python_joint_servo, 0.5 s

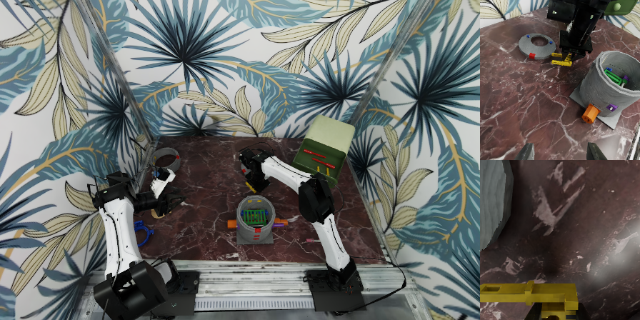R joints 37 134 114 -66 7 88, 387 -35 47, 12 -5 -99, -77 -63 -6, 23. L joints 29 67 63 -77 60 69, 239 266 253, 45 -74 -50, -78 -60 19, 40. Camera -99 68 890, 61 -2 -79, -1 -100 2
right.servo_j([0.651, 2.334, 1.992, -1.149, 0.121, 1.530])
right.gripper.move(0.023)
left.servo_j([0.498, 1.175, 1.102, -1.346, 1.050, 1.198])
left.gripper.move(0.040)

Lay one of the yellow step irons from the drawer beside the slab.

right.servo_j([0.661, 2.372, 1.974, -1.146, 0.146, 1.531])
right.gripper.move(0.000)
